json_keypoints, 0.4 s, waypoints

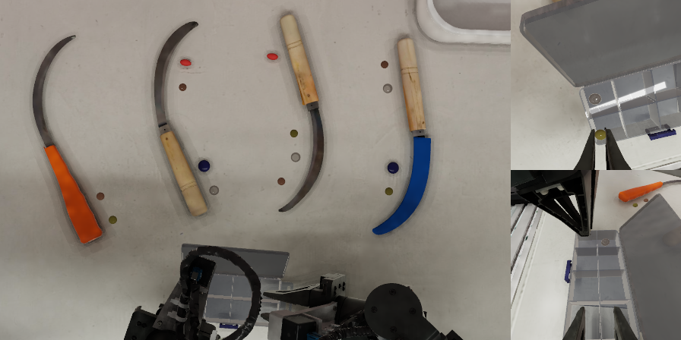R 141 -45 33, 9 88 -47, 100 -9 3, 25. L 135 69 40, 26 -10 -96, -35 -94 0, 10. Camera 277 0 676, 7 -3 -100, 0 -100 4
{"right": {"points": [130.6, -150.7, 88.8, 119.2, -43.2, 32.1, 163.8, -47.2, 33.3]}, "left": {"points": [103.6, 80.6, 155.6, 129.7, 55.2, 40.3, 140.1, 83.0, 40.4]}}

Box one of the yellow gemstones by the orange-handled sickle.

{"right": {"points": [130.6, -150.6, 88.8, 119.4, -43.2, 32.1, 163.6, -47.1, 33.4]}, "left": {"points": [103.5, 79.0, 155.3, 133.9, 56.6, 40.7, 142.0, 79.0, 41.0]}}
